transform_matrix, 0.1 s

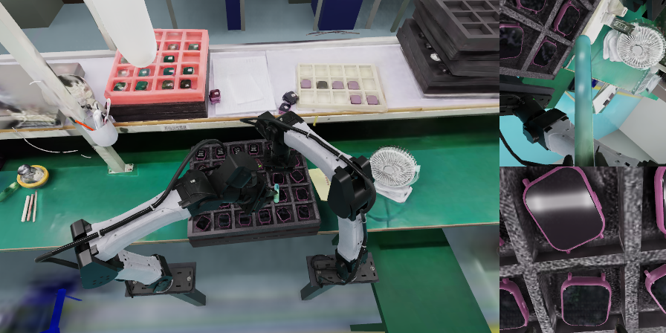R 313 -100 142, -1 0 -100, -9 -100 0, 45. L 161 -61 279, 23 -72 -66, 56 -46 69, 11. Camera -155 7 934, 53 -1 -85, -5 -100 -2
right matrix: 0.996 -0.092 -0.006 0.313 -0.092 -0.996 0.003 -0.100 -0.006 -0.002 -1.000 0.142; gripper: 0.045
left matrix: 0.796 0.562 0.225 0.161 0.525 -0.457 -0.718 -0.061 -0.301 0.690 -0.658 0.279; gripper: 0.011

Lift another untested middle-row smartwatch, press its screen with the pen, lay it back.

right matrix: 0.995 -0.098 -0.002 0.316 -0.098 -0.995 0.000 -0.099 -0.002 0.000 -1.000 0.141
left matrix: 0.796 0.562 0.225 0.161 0.525 -0.457 -0.718 -0.061 -0.300 0.690 -0.659 0.279; gripper: 0.000
